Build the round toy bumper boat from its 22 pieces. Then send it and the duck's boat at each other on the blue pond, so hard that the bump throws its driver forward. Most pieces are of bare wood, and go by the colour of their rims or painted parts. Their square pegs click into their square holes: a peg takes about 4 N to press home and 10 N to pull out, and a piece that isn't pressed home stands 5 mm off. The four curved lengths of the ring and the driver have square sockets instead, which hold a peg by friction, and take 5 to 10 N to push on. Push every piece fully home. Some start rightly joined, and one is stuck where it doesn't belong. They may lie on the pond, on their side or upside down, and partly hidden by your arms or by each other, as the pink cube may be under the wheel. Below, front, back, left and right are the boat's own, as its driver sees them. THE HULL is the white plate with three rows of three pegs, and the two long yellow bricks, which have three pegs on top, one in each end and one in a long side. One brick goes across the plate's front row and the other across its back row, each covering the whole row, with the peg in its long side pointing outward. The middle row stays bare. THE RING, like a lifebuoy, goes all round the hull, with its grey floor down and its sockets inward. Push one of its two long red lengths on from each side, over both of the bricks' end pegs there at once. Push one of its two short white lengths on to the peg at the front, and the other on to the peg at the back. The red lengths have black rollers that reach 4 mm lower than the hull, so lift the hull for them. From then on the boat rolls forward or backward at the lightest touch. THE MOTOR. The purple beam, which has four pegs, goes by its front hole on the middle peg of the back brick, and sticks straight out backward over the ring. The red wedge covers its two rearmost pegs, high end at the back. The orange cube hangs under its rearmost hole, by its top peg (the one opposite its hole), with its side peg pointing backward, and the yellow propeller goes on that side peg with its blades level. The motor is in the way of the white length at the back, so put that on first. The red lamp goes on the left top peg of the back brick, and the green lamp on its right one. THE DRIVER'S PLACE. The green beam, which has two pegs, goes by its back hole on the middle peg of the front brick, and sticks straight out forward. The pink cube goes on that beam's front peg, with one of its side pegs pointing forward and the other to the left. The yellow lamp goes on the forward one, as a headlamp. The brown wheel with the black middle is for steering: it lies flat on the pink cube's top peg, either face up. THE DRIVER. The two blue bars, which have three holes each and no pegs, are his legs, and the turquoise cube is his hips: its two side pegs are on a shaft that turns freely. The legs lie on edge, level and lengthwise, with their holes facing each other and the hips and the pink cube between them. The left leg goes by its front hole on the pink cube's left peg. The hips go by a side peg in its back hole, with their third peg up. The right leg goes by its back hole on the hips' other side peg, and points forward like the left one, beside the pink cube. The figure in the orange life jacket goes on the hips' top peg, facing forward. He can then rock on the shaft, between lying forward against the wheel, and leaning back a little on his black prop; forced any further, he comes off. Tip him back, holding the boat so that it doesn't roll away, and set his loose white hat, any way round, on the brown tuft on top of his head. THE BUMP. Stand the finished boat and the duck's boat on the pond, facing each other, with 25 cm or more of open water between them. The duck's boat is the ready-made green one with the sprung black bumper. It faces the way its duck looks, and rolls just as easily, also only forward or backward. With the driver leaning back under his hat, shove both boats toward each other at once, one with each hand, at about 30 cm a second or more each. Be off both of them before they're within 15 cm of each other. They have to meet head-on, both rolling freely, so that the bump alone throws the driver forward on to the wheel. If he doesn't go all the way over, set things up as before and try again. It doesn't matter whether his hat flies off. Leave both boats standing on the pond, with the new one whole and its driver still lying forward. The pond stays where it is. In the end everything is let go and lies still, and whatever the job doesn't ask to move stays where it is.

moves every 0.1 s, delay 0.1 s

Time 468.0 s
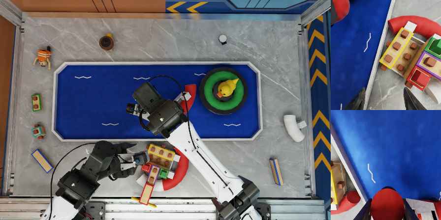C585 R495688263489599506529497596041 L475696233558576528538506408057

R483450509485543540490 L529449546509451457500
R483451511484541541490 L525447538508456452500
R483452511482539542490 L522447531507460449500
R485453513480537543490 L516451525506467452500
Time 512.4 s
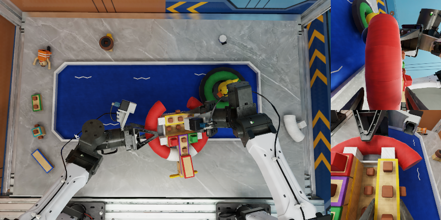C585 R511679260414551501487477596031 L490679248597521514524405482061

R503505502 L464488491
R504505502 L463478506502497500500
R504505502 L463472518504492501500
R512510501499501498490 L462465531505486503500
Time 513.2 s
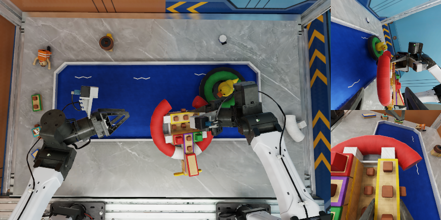C585 R519682262415553503489477597031 L466664267588523542534408480061

R508513501488503489490 L461468523503482504500
R492506507483508482490 L469474514502487503500
R482502511480513477490 L474478510501490502500
R478503512478520474490 L486485503500495501500
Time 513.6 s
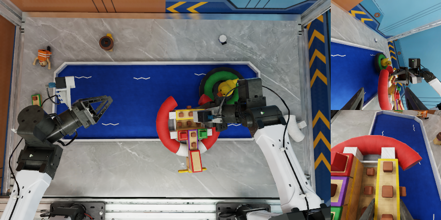C585 R519682265420560502491485598031 L457659274579525556540410483061

R481508512477526472490 L494490498499499499500
R484514513479533471490 L498491495
R487516515482537471490 L498490495
R486516518487540472490 L498490495
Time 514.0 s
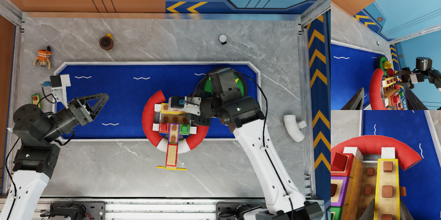C585 R508681267436577502508504600031 L456658275577526558542410485061

R485514522492542474490 L498490495
R482512526499544478490 L498490495
R480510530505546482490 L498490495
R479510530510547486490 L498490495
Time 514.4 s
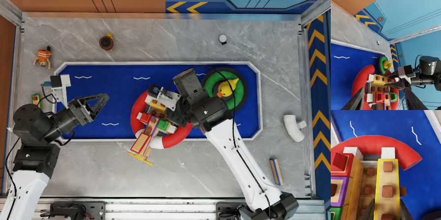C585 R497685270460591512546508588031 L455658275577527558542410486061

R476508532515547489490 L499489496
R473506533520547494490 L500492497
R470503535524547498490 L501495499
R469504533527546502490 L500497499
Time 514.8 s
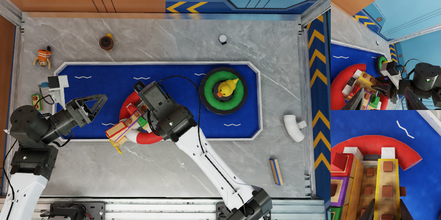C585 R488692270477594526573499569031 L455657274577526558541410485061

R468504532530546505490 L500496499
R468501530533544510490 L500496499
R468499527535543513490 L500496499
R474501525533538513490 L500496499
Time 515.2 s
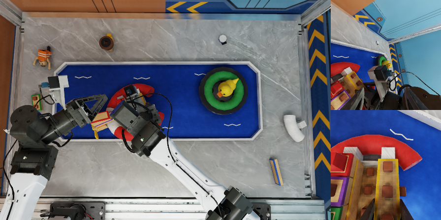C585 R475698269488589545592492539031 L455657274577526558541410485061

R481501524531534513490 L500496499
R493502526527527509490 L500496499
R502503527523521505490 L501497499
R510497531520516502490 L500498500
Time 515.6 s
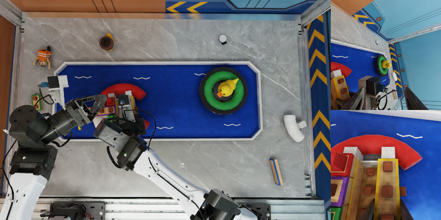C585 R465702267490580559598499517031 L455656274578526557541410485061

R512493532517513501490 L500498500
R510492529515510500490
R510492527514509500490
R509492526514509499490
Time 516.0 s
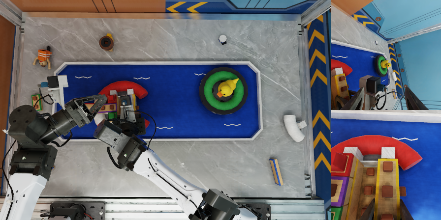C585 R466703268492578562599500512031 L455656274578525557540410485061

R508492525514509499490
R508492525514508499490
R508492525514508499490
R508492525514508499490
R508492525514508499490
R508492525514508499490
R508492525514508499490
R508491524514508499490
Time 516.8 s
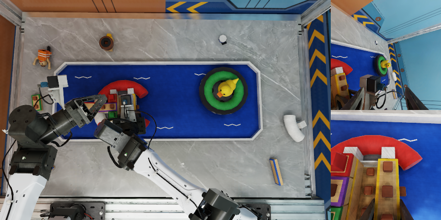C585 R466703270493577564599501511031 L455656274578525557540410485061

R507491520512507499490
R506490515511506499490
R504489512509505499490
R503489511509504499490
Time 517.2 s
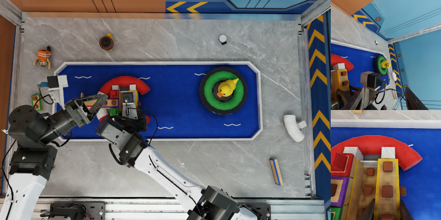C585 R467704272495575566600500508031 L455656274578525557540410485061

R502488510509504499490
R502488510509504499490
R503488510509504499490
R502488510509504499490
R503489510508504499490
R503488510508504499490
R502488510508504499490
R502488510508504499490
R503489510508504499490
R502488510508504499490
R504494511509504498490
R505499512509505498490
R506502513509505497490
R506502512508504497490
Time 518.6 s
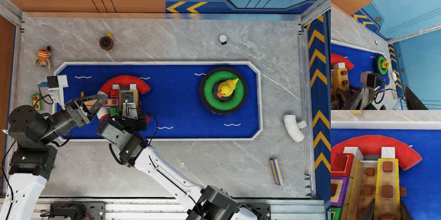C585 R467704273495573568600500507031 L455656274578525557540410485061

R507504510507504497490
R507506509506503497490
R508508509505503497490
R506505506504502497490
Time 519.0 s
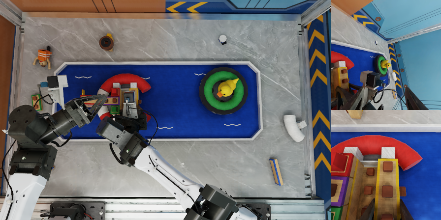C585 R468705274496571570600500506031 L455656274578525557540410485061

R504502504503502498490
R504502503502502498490
R504502504502502498490
R504502504502502498490
R504502504502502498490
R504502503502502498490
R504502503502502498490
R504502503502502498490
R504502503502502498490
R504502503502502498490
R503502503502502498490
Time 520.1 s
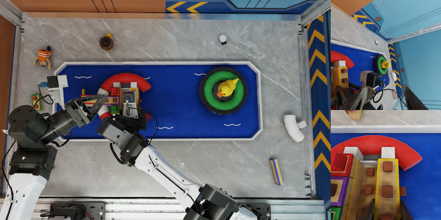C585 R468705275496571571600500506031 L455656274578525557540410485061

R503501503
R502501502
hold
hold
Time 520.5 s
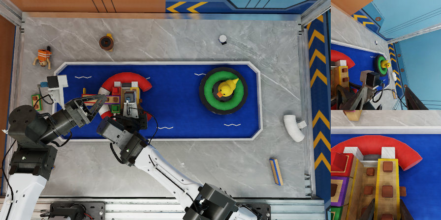C585 R468705275498570572600498505031 L455656274578525557540410485061

hold
hold
hold
hold
hold
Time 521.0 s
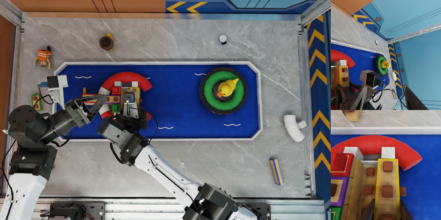C585 R468705275498569572600498504031 L455656274578525557540410485061

hold
R500500500500500500514
R500500500500500500510
R500500500500500500509
R501501498
R501502496499498496500
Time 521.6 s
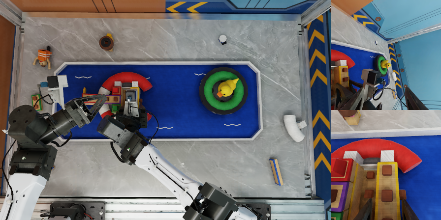C585 R468705277498569573600501502041 L455656274578525557540410485061

R501502495499498496500
R501502495499498496500
R501495487499498496500 L494503507502500506496
R502489478498498496500 L488506514504500512500
R506478473498499495500 L481512521507504521500
R508467470499499496500 L477524525508507528500
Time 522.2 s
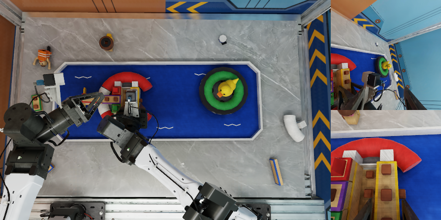C585 R468705276498569572600500502041 L453653276577526558545413480058

R523450488500503498500 L473537524508512534500
R539437509501508500500 L472544519508517538500
R556439523500510499500 L471548512508522539500
R568445531499512498500 L471550505508526539500
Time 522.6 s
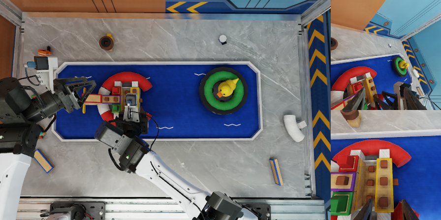C585 R474693275501570572600501497041 L443657287572543555567437461058

R576458526498512496500 L471553496507531537500
R576467518496511495500 L472554490506534535500
R575472511496510495500 L472553484506538530500
R576477507495510495500 L474553479505541527500
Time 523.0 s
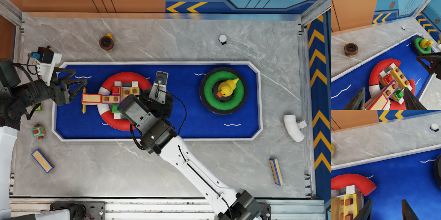C585 R498683288514570570598501479041 L432667290567561542570468436058

R578481504495510496500 L475551474505543522500
R578482502495510497500 L477549469505545518500
R577483499496511498500 L480546464505546513500
R575482498498511499500 L482543463505547508500
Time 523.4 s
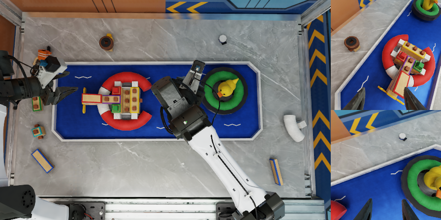C585 R524679294527571565593499462041 L422677288565571525544491411058

R574485492498511499500 L488538463503543504500
R575488488497510499500 L493534464501538500500
R574491485498511499500 L507527468499528498500
R573492483498511500500 L517521475498520497500
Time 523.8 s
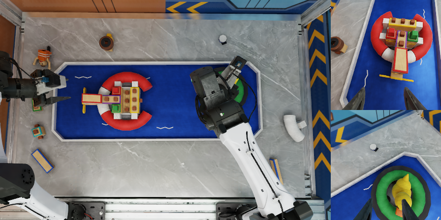C585 R550677294538571558584498447041 L417685283567574509511502401058

R571495478499511500500 L515517480495512497500
R569497475499511500500 L511516482492506497500
R567500470499511500500 L508513484491504497500
R565501468499512501500 L507512485490502497500
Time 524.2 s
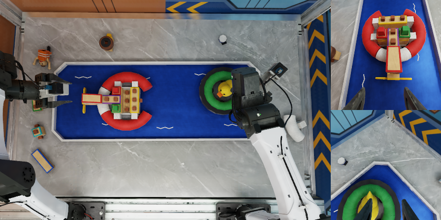C585 R576678288549572549573497432041 L418687281568573506503506400058

R563506464499512501500 L506511486490502497500
R561509461499512501500 L506511486490502497500
R556514457499511501500 L507511486490502497500
R553517455500511500500 L507511486490501497500
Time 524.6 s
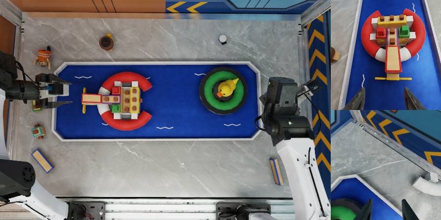C585 R596682278556573539560497420041 L418687281568573506502506400058

R546521454500510500500 L507511486490501497500
R541525455501510500500 L506511486490501497500
R531526462501507500500 L506511486490501497500
R523527469502505500500 L507511486490501497500
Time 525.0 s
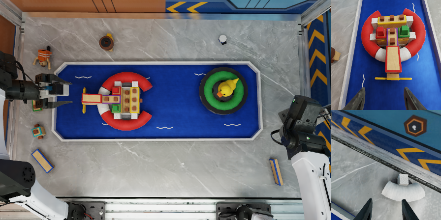C585 R614692262561574527545495411041 L418687281568573506502506400058

R514523483502501500500 L507511486490501497500
R510520493501499500500 L507511486490501497500
R504507501502497500500 L506511486490501497500
R499501503501497499500 L507511486490501497500
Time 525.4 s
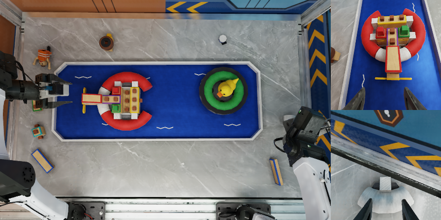C585 R620699256563574524539497408041 L418687281568573506502506400058

R495501500499496500500 L506510487490501497500
R494502497498496500500 L506510488491501497500
R495503496497497500500 L506510488491501497500
R494503495497497501500 L505510489491501497500
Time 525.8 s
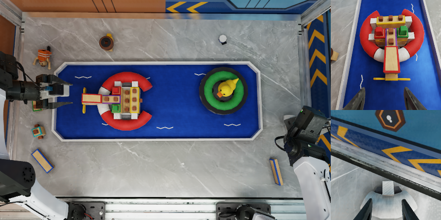C585 R621699257564573526539499408041 L418687280568573505502505400058

R495503495497497501500 L505510489491501497500
R495503495497497501500 L505510489491501497500
R494503495497497501500 L505510489492501497500
R494503495497496501500 L505510490492501498500
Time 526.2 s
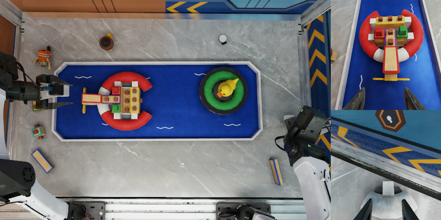C585 R621699257564573526539499408041 L418687280568573504502504400058

R494503495497497501500 L505509491493501498500
R494503495497497501500 L505508492493501498500
R494503495497496501500 L504509492493501498500
R494503495497497501500 L504508492494501498500
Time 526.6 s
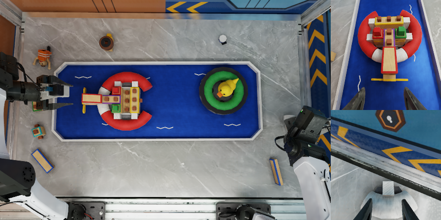C585 R621699257564573526539499408041 L418688279569573503502502400058

R494503495497497501500 L504508493494501498500
R494503495497496501500 L504507493495501498500
R494503495497497501500 L504507493494501498500
R494503495497497501500 L504507494494501498500
R494503495497496501500 L504507494494501498500
R494503495497497501500 L504507494495501499500
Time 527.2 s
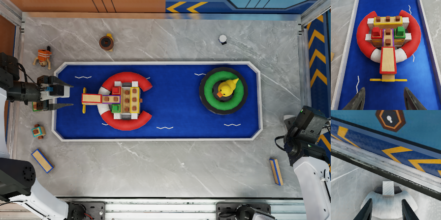C585 R621699257564573526539499408041 L419688279569572502502501400058

R494503495497497501500 L504506495496501499500
R494503495497496501500 L504505495496501499500
R494503495497497501500 L504505495496501499500
R494503495497497501500 L503505495496501499500
R494503495497496501500 L503505495496501499500
R494503495497497501500 L504505495496501499500
R494503495497497501500 L504505495496501499500
R495502496495496505500 L500505494495501499500
R497500496493496509500 L496505493494501499500
R496498496492496512500 L501505494495501499500
